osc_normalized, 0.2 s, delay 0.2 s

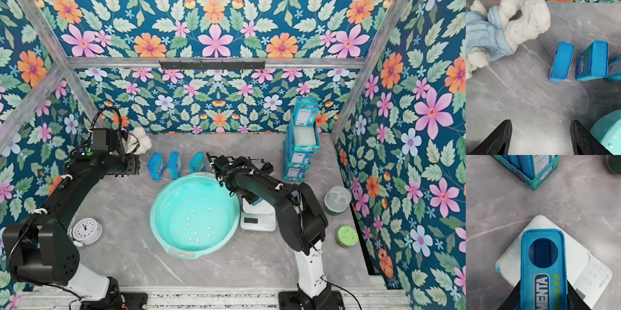R 357 -157 109, 33 -47 -82, -83 -56 -1, 33. L 414 306 196, 57 1 -82, 1 -100 0, 61. Camera -112 -61 905, 63 -1 -78, -1 -100 0

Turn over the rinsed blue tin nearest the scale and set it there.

[0.002, -0.003, 0.001, 0.000, 0.000, 0.000, 0.45, 0.000, 0.000, 0.000, 0.000, 0.000, 0.000, -0.28]
